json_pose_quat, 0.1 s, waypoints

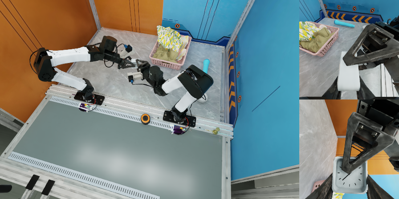R 204 13 193, 63 77 1, -2 -1 100, 57. L 199 41 192, 29 -81 -51, -95 -32 -2, 27. Camera -461 -240 888, 52 14 -84, 26 -97 0
{"right": {"position": [0.204, 0.013, 0.193], "rotation": [0.243, 0.233, 0.662, 0.670], "gripper": 0.057}, "left": {"position": [0.199, 0.041, 0.192], "rotation": [0.279, 0.705, -0.510, 0.407], "gripper": 0.027}}

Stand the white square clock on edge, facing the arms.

{"right": {"position": [0.204, 0.013, 0.191], "rotation": [0.241, 0.232, 0.665, 0.668], "gripper": 0.090}, "left": {"position": [0.196, 0.042, 0.189], "rotation": [0.280, 0.708, -0.511, 0.399], "gripper": 0.001}}
